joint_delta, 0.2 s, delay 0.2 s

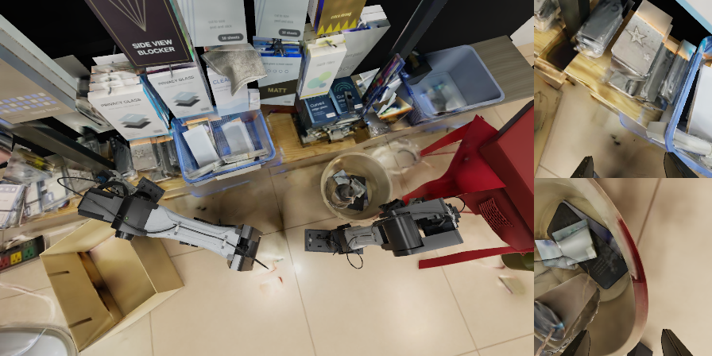R joints -73 95 45 -46 -18 -17, 114 -428 149, 27 18 -95, -79 -52 -33, 56. L joints 77 44 58 -73 24 15, 105 379 370, 51 35 -79, 76 -62 21, 56. Camera -39 9 1031, 29 2 -96, 5 -100 0

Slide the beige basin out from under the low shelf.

R487517492516498493499 L517504499491514512501
